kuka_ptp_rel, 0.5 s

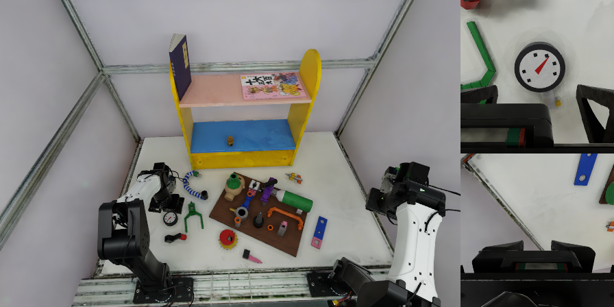R joints -31 61 68 -73 1 -3, 188 -425 220, 35 -24 -91, 49 87 -4, 40. L joints 3 97 62 -56 1 9, 279 316 52, 0 0 -100, 10 99 0, 85. Camera -118 62 877, 65 -1 -76, -3 -100 -2

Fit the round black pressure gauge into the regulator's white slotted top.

R: GRIP(40.0)
L: PTP_REL {A1 0.14, A2 -0.13, A3 -1.53, A4 1.44, A5 0.07, A6 -0.02}
L: GRIP(85.1)
